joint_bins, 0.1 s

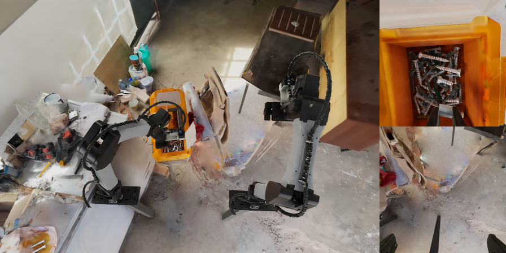R joints -12 76 99 -84 -5 -11, 272 -353 324, 49 -1 -87, 0 -100 1, 93. L joints -33 102 56 -33 16 49, 258 88 21, 2 -33 -94, -99 -11 2, 15. Camera -157 -46 1000, 47 3 -88, 4 -100 -1

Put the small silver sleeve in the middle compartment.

128 128 128 128 128 128 255 128 127 129 126 128 128 30
